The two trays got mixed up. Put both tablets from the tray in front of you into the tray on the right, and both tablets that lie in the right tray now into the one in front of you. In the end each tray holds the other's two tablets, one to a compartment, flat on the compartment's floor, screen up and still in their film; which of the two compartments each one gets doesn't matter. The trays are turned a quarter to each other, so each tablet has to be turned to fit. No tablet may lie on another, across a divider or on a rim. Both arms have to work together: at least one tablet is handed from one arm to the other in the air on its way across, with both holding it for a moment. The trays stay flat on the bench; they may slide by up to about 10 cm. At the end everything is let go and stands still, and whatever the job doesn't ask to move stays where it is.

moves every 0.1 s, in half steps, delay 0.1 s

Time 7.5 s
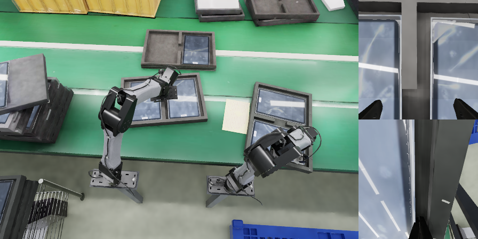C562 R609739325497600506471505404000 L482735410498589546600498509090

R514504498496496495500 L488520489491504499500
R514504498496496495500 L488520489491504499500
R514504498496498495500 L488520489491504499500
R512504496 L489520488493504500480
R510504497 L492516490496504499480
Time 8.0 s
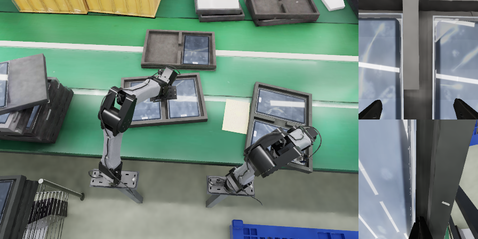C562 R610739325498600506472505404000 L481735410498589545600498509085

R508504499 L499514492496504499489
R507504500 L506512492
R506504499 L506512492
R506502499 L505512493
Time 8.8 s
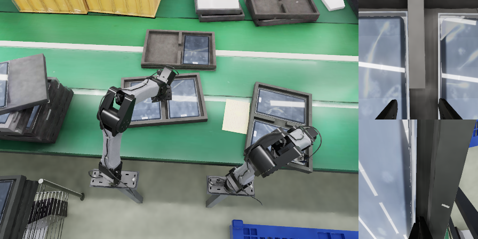C562 R610739325499600505473505404000 L480735409498590544600498507048

R506502499 L512442479483504483479
R504502501 L516452470473508472489
R504502501 L519474455462510461486
R504502501 L525492444452514454491
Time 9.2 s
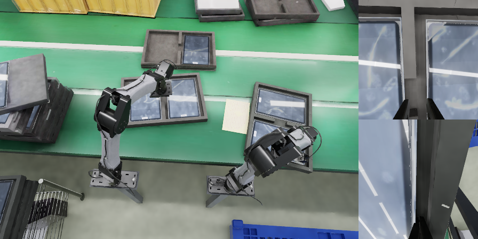C562 R610739325499600505473505404000 L481727408508592539599489506021

R504502501 L535516436442516447488
R504502501 L543532432435518442493
R504502501 L544532438442516450491
R504502501 L540532443448514459495
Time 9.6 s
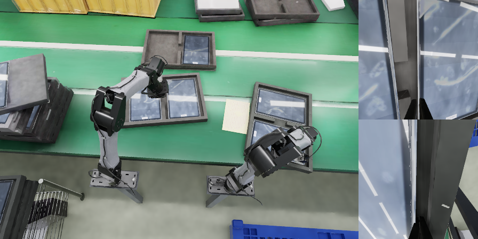C562 R610739325499600505473505404000 L484727403532593519594466506002

R503502500 L531518456467512474500
R503502500 L524500473483508483500
L516500484489504492500
L509504487491504496500
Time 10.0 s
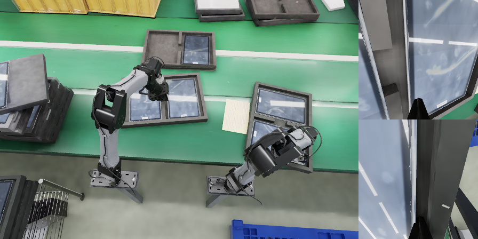C562 R610739325499600505473505404000 L487729398544589506589455507000

L508504489491502496500
L508504489492502497500
L508504489492502497500
L506506487490502498500
L505506486490502498500
L506506487490502498500
L506506487491502499500
L506506487491502499500
L506506487491502499500
L506506487491502499500
L506506487491502499500
L505506489492502497500
L506506492492502497500
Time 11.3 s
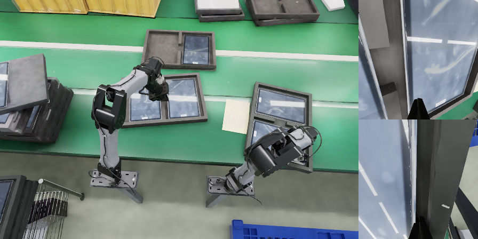C562 R610739325499600505473504404000 L487728398545589505589454507000

L505506493494502498500
L503506495
L502508497
L502508497
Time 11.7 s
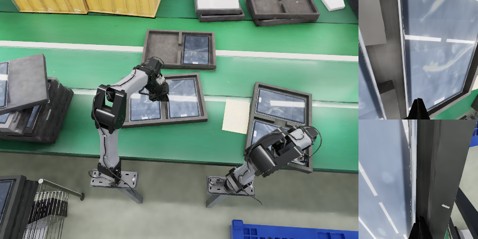C562 R610739325499600505473504404000 L488728397546588504588453507000

L502508497
L501508498
L501508498
L501508498
L501508498
L502508497
L498502506506498509500
L495498514516496516500
L487500525527490531500
L481502533535486544500
L480504539543484550500
L473508545545482554500
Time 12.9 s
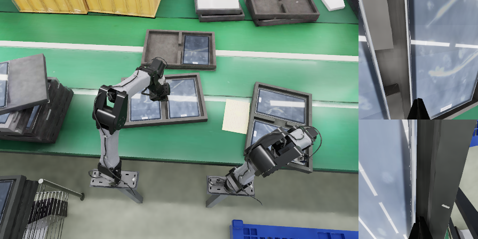C562 R610739325499600505473504404000 L487729399535593511593464505000

L465530546542480559500
L458548549541478563500
L462546544537480555500
L464548538530482548500
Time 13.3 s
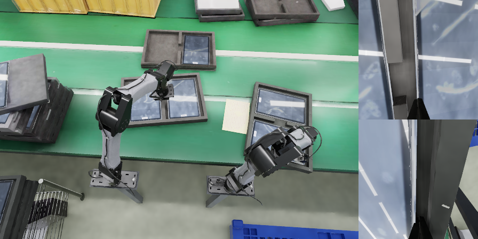C562 R610739325499600505473504404000 L486731403511595529599487504000

L466550527520484534500
L472552522516488523500
L478556514511490515500
L484560508509492511500
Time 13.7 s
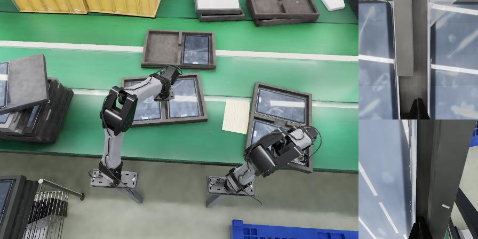C562 R610739325499600505473504404000 L483736406498593536600499507000

L489556509509492511500
L490552510509492509500
L489552505506492509500
L489556505506492509500
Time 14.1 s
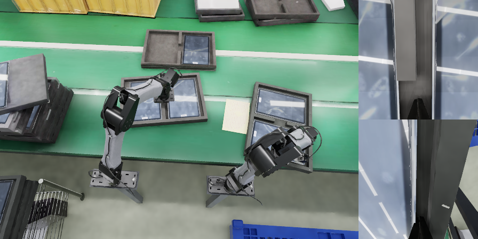C562 R610739325499600505473504404000 L482739406497592538600501507000

L491540506505494506500
L493526507503496502500
L494526505503496502500
L497528505
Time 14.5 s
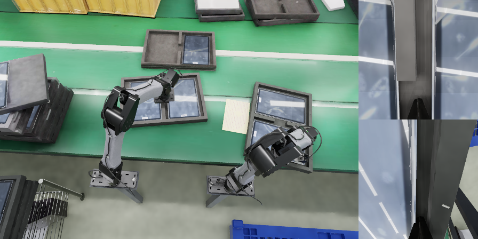C562 R610739325499600505473504404000 L482739406496592539600501507000

L497528505
L497528505
L497528505
L497528505
L497528505
L497528505
L497528505
L497528505
L497528505
L497528505
L497528505
L490516510509494501518
L481506516514494500518
L480500515514496500531
L476494510512496504519
L479496509509496501528
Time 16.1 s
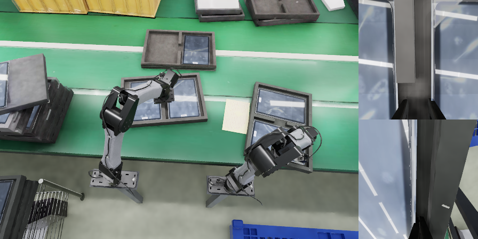C562 R610739325499600505473504404000 L482738407498591541600499508030

L487498508507498500519
L485498507507498500529
L490498508506500499520
L488500506507498500529
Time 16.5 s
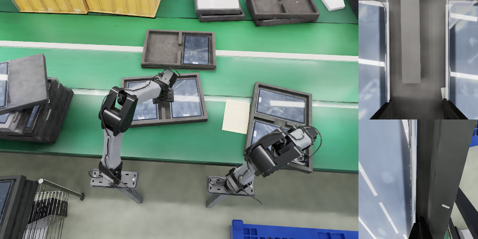C562 R610739325499600505473504404000 L481738407498591542600499508066

L489500505507498500519
L493500507507498500511
L498502506507496497505
L498500506507496497505
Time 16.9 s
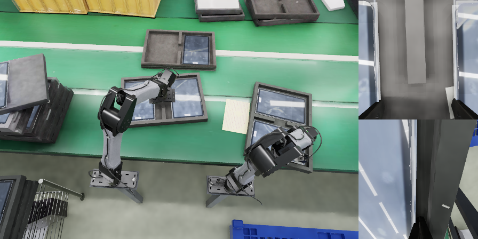C562 R610739325499600505473504404000 L480738407498591542600500506084

L498502506507496497505
L498502506507496497505
L498500506507496497505
L498500506507496497485
L498500506507496497485
L498500506507496497490
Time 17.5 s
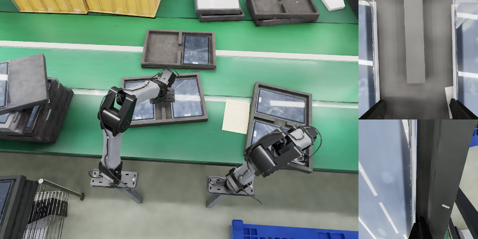C562 R610739325499600505473504404000 L480738407498591542600499506075

L497500508507496500500
L495498507506496499500
L495498507506496499500
L495482504504496501480
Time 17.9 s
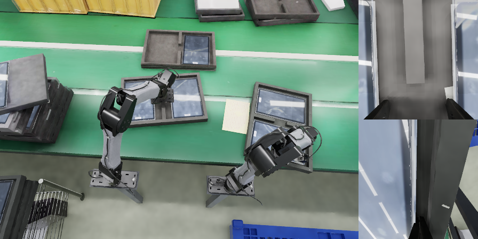C562 R610739325499600505473504404000 L480738407499591542600499506070

L494464501502496501480
L496446499500496500475
L498428499500496497485
L507424490492500484480
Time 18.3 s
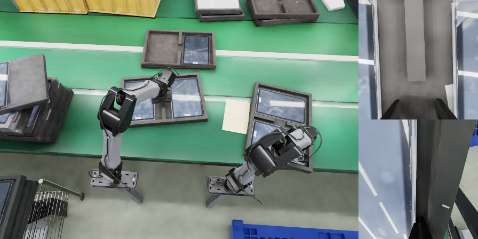C562 R610739325499600505473504404000 L480737406498591541600499506040

L511434478482502473487
L515454464468506458483
L521470453458508448489
L528500446447510446489
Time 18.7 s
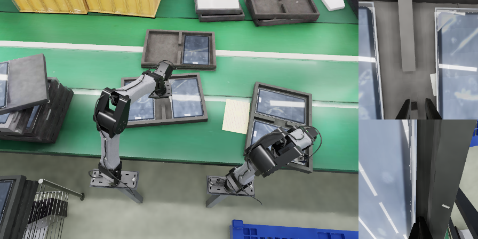C562 R610739325499600505473504404000 L482729405512594533599486505016

L534522441442512447494
L538520446448514452490
L534522451454514458494
L524510463471510472500
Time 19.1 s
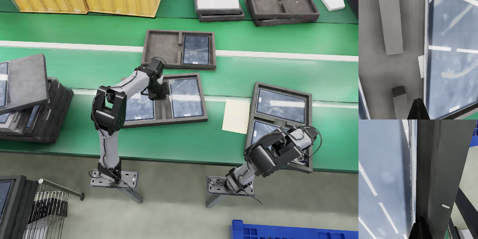C562 R610739325499600505473504404000 L486729399537592512592462508000

L517492480487506484500
L511492491496504492500
L505496493
L503496495
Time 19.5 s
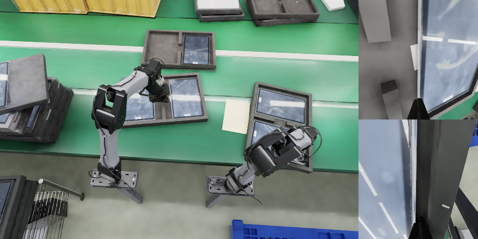C562 R610739325499600505473504404000 L488730397545589504589455509000

L502496494
L502498494
L502496494
L502498494
L502498494
L502498494
L502496494
L502498494
L501498496
L501498496
R505506503505500496514 L501498496
R509510509510500492512 L501498496
R509510511509500494519 L501498496
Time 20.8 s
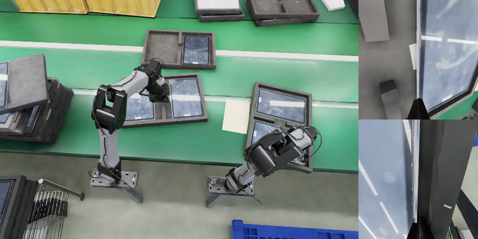C562 R611739326499600506473506404007 L488729396545589504589454509000

R507510507503502495511 L501498496
R507510505502502497515 L501498496
R504510498500502497511 L500498497
R504510498500502497513
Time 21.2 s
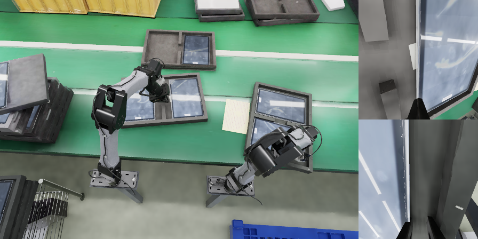C562 R611739327500600509473509404020 L488729396546589504588454509000

R503508495500500497512
R502510494500498497512 L509522491495502497500
R502510494500498497511 L516546487491504496500
R502508497503498495494 L515560486491504496500
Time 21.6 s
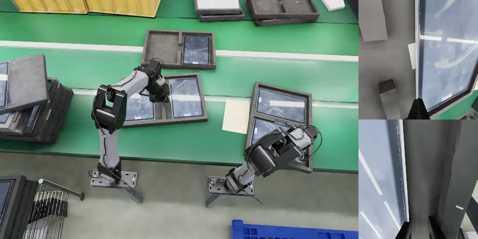C562 R611739328500600510471509405021 L488729396546589503588454509000

R503508500506498495494 L509572487491502499500
R504510501520498489479 L506572492493502500500
R507510507535498485483 L505564496
R510508514553498481500 L507556500
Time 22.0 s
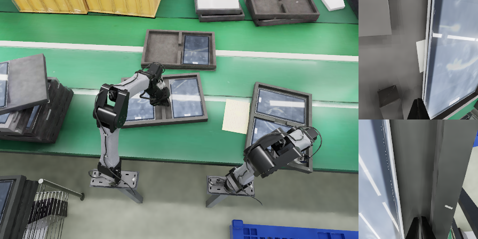C562 R611739325501599510471510405002 L488736394547588500588453510000

R509508519561496479500 L506552499
R508510520564496479500 L505532503503500492500
R505512521564494479500 L506510509507500483500
R506512523554494482500 L514506508506500475500
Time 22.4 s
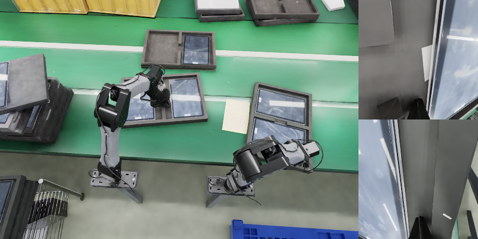C562 R612739327510592538472540413000 L489739395549587500587452509000

R502512526545494485500 L520506507507500469500
R500512527535494488500 L525506506507500469500
R500500500500500500500 L500500500500500500500
R500500500500500500500 L500500500500500500500
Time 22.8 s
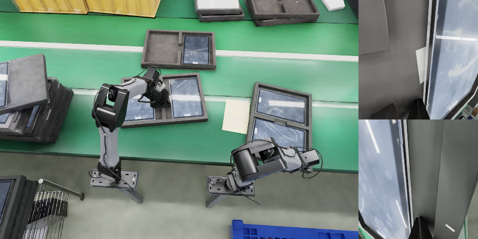C562 R613739328514585551473553420000 L490739395559581502580441508000

R495500487490500503500
R493502485 L497504500
R494502488 L500504500
R494500488
R495506497505498496500 L506510499501498498500
R494512505515496493500 L512514501505498493500
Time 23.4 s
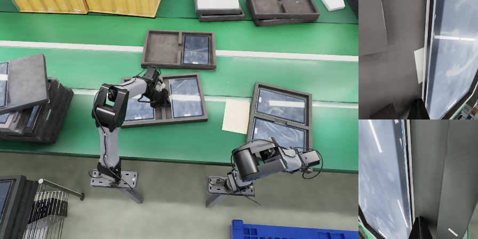C562 R614739328514585551474553419000 L490738395559580502580441508000

R495512511523496492500 L517514500505498489500
R496510517529496491500 L520510502504498483500
R495510518523496492500 L520510502503498485500
R495510518519496494500 L520510502501498488500
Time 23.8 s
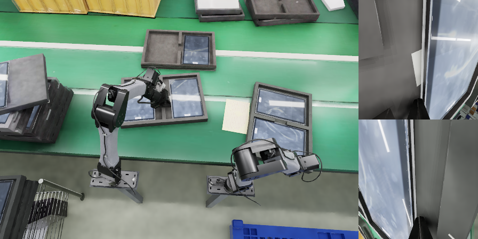C562 R614739329517579559476561425000 L491739396563578504577437507000

R492510514512496496500 L514510500499498492500
R492510511508496499500 L513510499499498494500
R493510510508496499500 L513510499499498494500
R491510509507496497500 L513510499500498493500
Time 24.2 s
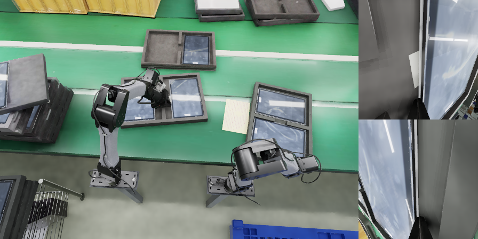C562 R615739329518577561477564427000 L492739396564577505576436508000

R493508510507496497500 L513512499500500493500
R491508509507496497500 L513510499502500494500
R491510509506496499500 L513510499
R491510509506496499500 L513512499
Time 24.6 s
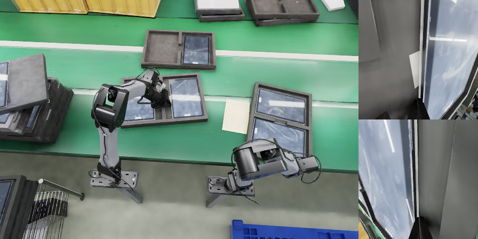C562 R615739329518577562477564427000 L492739396565576505576435508000

R491510509506496499500 L513512499
R491510509507496497500 L513510499
R491510509507496497500 L513512499
R491510509507496497500 L513512499
R491510509506496499500 L513512499
R491510509506496499500 L513512499
R491510509506496499500 L513510499
R491508509505496496500 L513510499
R491508509505496496500 L513510499
R491510509506496499500 L513510499
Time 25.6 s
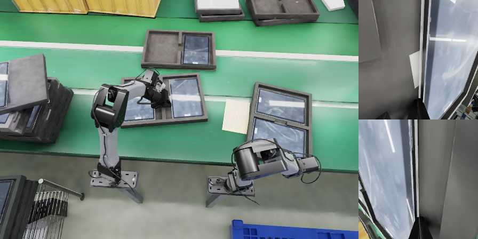C562 R615739330518576562477564427000 L492739396565576505575435508000

R494508505510496497514 L514506500502502494514
R497506500512496496508 L514502500502502490508
R497498500513496495511 L514496500504502488511
R500500500500500500509 L500500500500500500508
R500500500500500500508 L500500500500500500508
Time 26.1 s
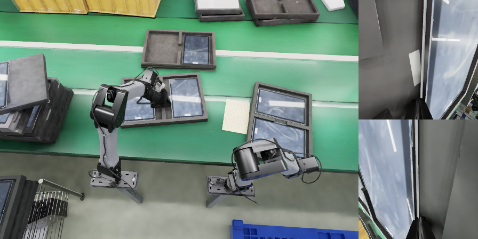C562 R615738330518576563479565427004 L491738396566575506575434508006

R500500500499502502508 L503502500500500500506
R501500498500502500508 L503504500498500499505
R500500500502502501508 L503504500498500499505
R501496506510502500508 L512494501500502490514
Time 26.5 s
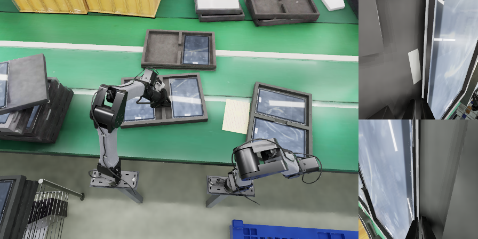C562 R615738330518576563479565427005 L491737396566575506575434508008

R499492512521500498508 L522484501499502480513
R498486510521500498517 L523482499499502477520
R499480509521500498517 L526486498500504476514
R499476509524502497526 L528484498501504478521
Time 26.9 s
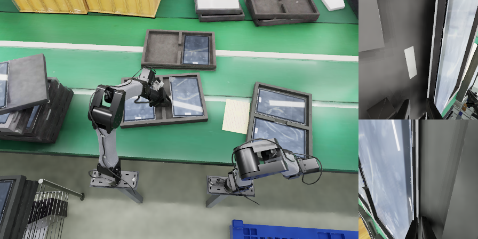C562 R615738330518574564480567428006 L490734396570571506571430508025

R498470510525502496525 L531488497501504484515
R498466513525502496534 L533488499502504487522
R499466516522502496530 L534490497503504492515
R502472518520500497534 L534490497502504494521
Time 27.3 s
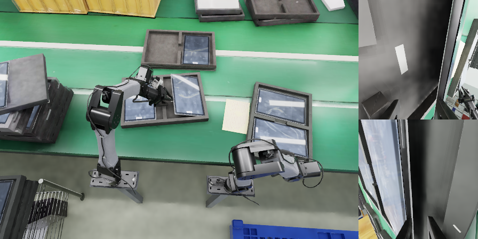C562 R615734329520570569481572433027 L491730397575566506565425508049

R500500500500500500522 L500500500500500500514
R500500500500500500512 L500500500500500500508
R498520496 L500508500
R497520493 L501508498
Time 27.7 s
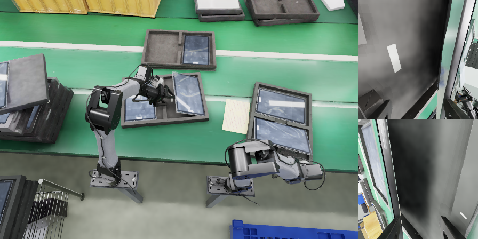C562 R615730328521565573482576437051 L492728397577563506563423507066

R496530492 L500508500
R495524507496500502516 L516504494498502506513
R497516522497498500515 L533502491499502509513
R497514522494498501522 L535500493499502512520
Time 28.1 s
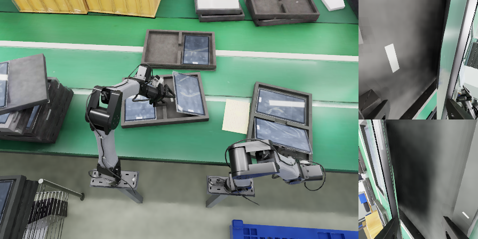C562 R616729329522563575482578440060 L492727397578562506562422507074

R496518517488500504516 L535500493499500512514
R494518515485500504522 L529510493498500513508
R500500500500500500514 L500500500500500500500
R500500500500500500508
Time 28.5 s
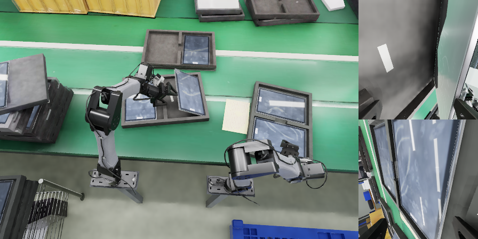C562 R617726332522560577486580441087 L493725397578563507562422506090

R494502491505502503500
R493504493
R493504493
R493504493 L537486504508508489500
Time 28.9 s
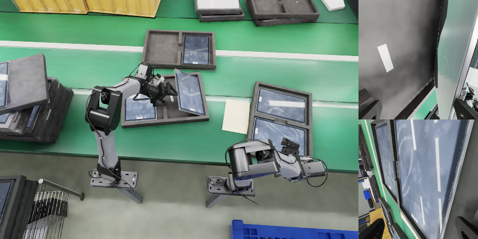C562 R617726332521559578486580442090 L493725397578563507562422506090

R493504493 L570470508517516475500
R493504493 L581474506516516470500
R492504494 L588482503515514469500
R493506495 L580500497507510476500
R493506495 L554510499499504480500
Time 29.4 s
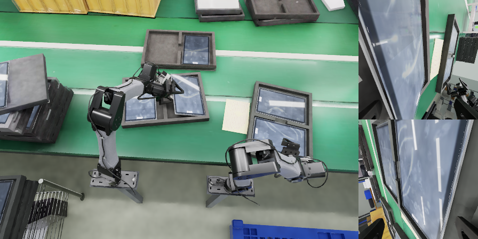C562 R617725332522559578486581443090 L502722398584554506555416499091

R493506495 L553486508506504475500
R493506495 L563472505510506472500
R493506495 L563478498505506472500
R495506497 L562486492501506474500
